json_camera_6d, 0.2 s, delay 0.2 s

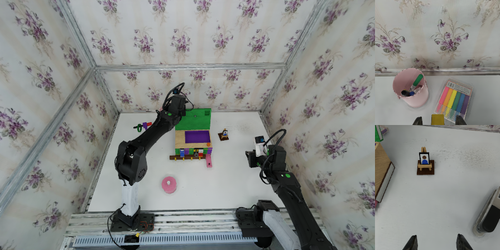R 329 143 800, -13 -24 96, 99 -12 10, 43. L -65 -110 904, -5 -38 92, 100 -3 4, 33. Camera 884, 0 -64 -77
{"right": {"position": [0.329, 0.143, 0.800], "rotation": [-0.089, -0.965, -0.248, 0.988, -0.117, 0.101], "gripper": 0.043}, "left": {"position": [-0.065, -0.110, 0.904], "rotation": [-0.012, -0.925, -0.379, 0.999, -0.031, 0.044], "gripper": 0.033}}

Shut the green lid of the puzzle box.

{"right": {"position": [0.330, 0.143, 0.800], "rotation": [-0.089, -0.965, -0.247, 0.988, -0.117, 0.101], "gripper": 0.044}, "left": {"position": [-0.066, -0.109, 0.905], "rotation": [-0.011, -0.927, -0.375, 0.998, -0.031, 0.048], "gripper": 0.031}}
